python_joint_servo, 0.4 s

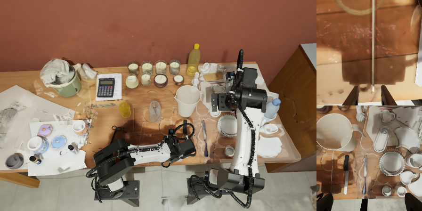R joints -13 76 98 -84 -6 -11, 271 -266 319, 47 -1 -88, -2 -100 0, 94. L joints -69 95 54 -40 -18 -63, 159 -42 44, 35 -1 -94, -7 -100 -1, 31. Camera -139 13 1000, 52 0 -85, -4 -100 -2
right.servo_j([-0.229, 1.330, 1.714, -1.471, -0.103, -0.185])
right.gripper.move(0.094)
left.servo_j([-1.199, 1.657, 0.940, -0.704, -0.321, -1.103])
left.gripper.move(0.031)

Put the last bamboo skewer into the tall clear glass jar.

left.servo_j([-1.197, 1.714, 0.899, -0.601, -0.316, -1.106])
left.gripper.move(0.032)
